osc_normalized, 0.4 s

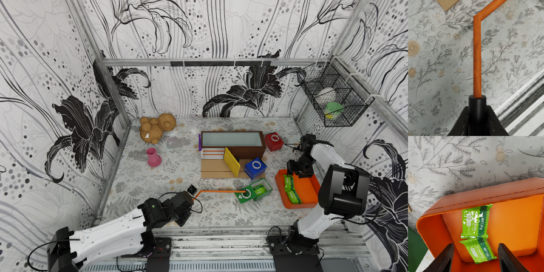R 284 -380 82, 2 0 -100, -18 -98 0, 54. L 125 148 92, 38 -29 -88, -66 -75 -4, 17. Camera -146 69 908, 64 -1 -77, -2 -100 0

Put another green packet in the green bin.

[0.005, -0.007, -0.230, -0.001, 0.010, -0.024, -0.24, 0.000, 0.000, 0.000, 0.000, 0.000, 0.000, 1.00]
